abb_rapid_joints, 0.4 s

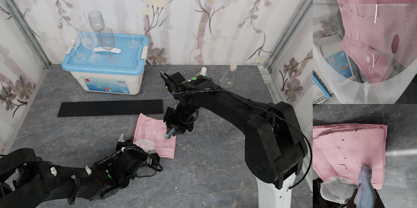R joints 31 120 95 -62 -18 45, 327 -47 66, -12 29 -95, -24 -94 -25, 21. L joints -54 96 28 22 -43 64, 293 112 39, 85 1 -53, -52 16 -84, 6. Camera -6 -2 712, 58 2 -81, 2 -100 -1
T_ROB_R: MoveAbsJ [31.3,120.2,95.1,-61.6,-17.8,44.6], vmax, fine, tool0;
T_ROB_R: g_MoveTo 20.8;
T_ROB_L: MoveAbsJ [-53.6,95.9,28.1,21.7,-42.6,64.1], vmax, fine, tool0;
T_ROB_L: g_MoveTo 6.3;

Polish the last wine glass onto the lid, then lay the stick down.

T_ROB_R: MoveAbsJ [31.8,121.3,93.9,-62.4,-17.4,45.1], vmax, fine, tool0;
T_ROB_R: g_MoveTo 0.0;
T_ROB_L: MoveAbsJ [-54.0,83.6,24.0,18.3,-38.8,64.3], vmax, fine, tool0;
T_ROB_L: g_MoveTo 0.0;
